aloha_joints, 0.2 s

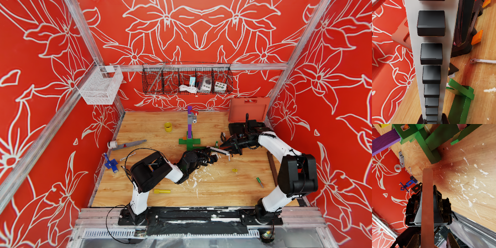R joints 5 94 68 -53 -57 44, 304 -139 158, 4 84 -53, -53 -43 -73, 27. L joints -51 111 40 62 -7 48, 323 -66 113, 71 -69 -15, -54 -39 -74, 16. Camera -138 59 881, 65 1 -76, 0 -100 -1
[-0.886, 1.933, 0.704, 1.082, -0.125, 0.845, 0.16, 0.091, 1.641, 1.181, -0.923, -0.992, 0.761, 0.28]

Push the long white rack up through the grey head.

[-0.886, 1.933, 0.704, 1.083, -0.125, 0.844, 0.00, 0.083, 1.620, 1.187, -0.951, -1.021, 0.760, 0.28]
